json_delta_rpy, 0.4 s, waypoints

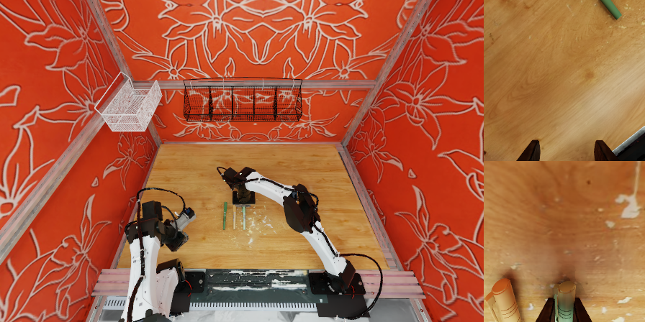R 318 52 14, 2 0 -100, 1 -100 0, 16. L 144 293 101, 30 -24 -92, -64 -76 -1, 46. Camera -127 53 880, 64 1 -76, 1 -100 -1

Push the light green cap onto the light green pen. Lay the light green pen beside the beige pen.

{"right": {"rotation": {"roll": -0.2, "pitch": -0.2, "yaw": 0.1}, "grip": 0.36}, "left": {"position": {"x": -0.3, "y": -0.3, "z": -0.3}, "rotation": {"roll": 0.3, "pitch": -0.1, "yaw": 0.4}}}
